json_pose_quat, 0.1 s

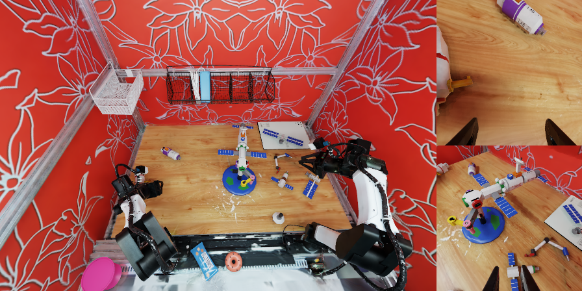R 262 -274 262, 57 64 -51, 74 -67 0, 24. L 258 386 83, 71 -17 -69, 5 -96 28, 71. Camera -148 96 863, 64 -2 -77, -3 -100 1
{"right": {"position": [0.262, -0.274, 0.262], "rotation": [0.201, -0.794, -0.354, -0.451], "gripper": 0.024}, "left": {"position": [0.258, 0.386, 0.083], "rotation": [0.124, 0.915, 0.076, 0.376], "gripper": 0.071}}

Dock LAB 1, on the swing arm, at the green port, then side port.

{"right": {"gripper": 0.023}, "left": {"position": [0.267, 0.426, 0.087], "rotation": [0.107, 0.904, 0.139, 0.391]}}
